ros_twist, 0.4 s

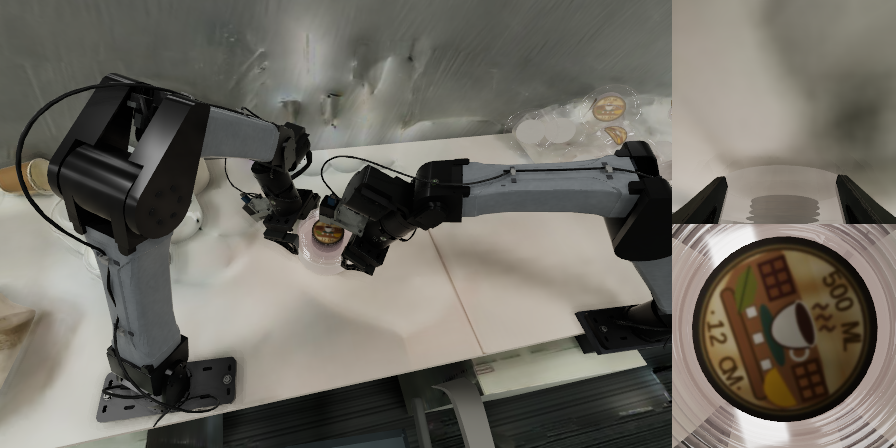R 207 104 38, 18 35 -92, 86 -51 -3, 73. L 265 201 18, -20 -29 -94, 86 -50 -2, 79. Camera -101 220 594, 55 -13 -82, -14 -99 7

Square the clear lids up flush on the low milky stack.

right_twist: {linear: {x: -0.037, y: -0.035, z: 0.029}, angular: {x: -0.01, y: 0.00, z: 0.00}}
right_gripper: {position: 0.074}
left_twist: {linear: {x: 0.031, y: 0.063, z: 0.025}, angular: {x: 0.01, y: 0.01, z: -0.03}}
left_gripper: {position: 0.080}
